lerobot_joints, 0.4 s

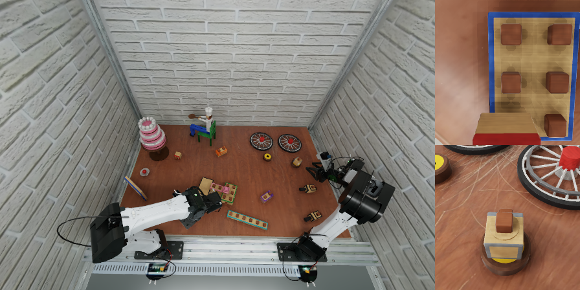R joints -39 107 61 -18 -57 -60, 387 -440 77, 71 49 -50, 57 -82 0, 49. L joints -61 74 48 -70 -16 -107, 123 176 81, 19 20 -96, 71 -71 -1, 31. Camera -115 67 889, 62 0 -79, 1 -100 1
{"right_j1.pos": -39.4, "right_j2.pos": 107.1, "right_j3.pos": 60.9, "right_j4.pos": -17.6, "right_j5.pos": -57.2, "right_j6.pos": -60.5, "right_grip.pos": 53, "left_j1.pos": -61.5, "left_j2.pos": 73.5, "left_j3.pos": 48.0, "left_j4.pos": -69.6, "left_j5.pos": -15.7, "left_j6.pos": -107.2, "left_grip.pos": 33}

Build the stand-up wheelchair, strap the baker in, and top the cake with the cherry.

{"right_j1.pos": -39.4, "right_j2.pos": 107.1, "right_j3.pos": 60.9, "right_j4.pos": -17.6, "right_j5.pos": -57.2, "right_j6.pos": -60.5, "right_grip.pos": 54, "left_j1.pos": -61.0, "left_j2.pos": 73.9, "left_j3.pos": 47.7, "left_j4.pos": -68.3, "left_j5.pos": -15.6, "left_j6.pos": -106.6, "left_grip.pos": 0}
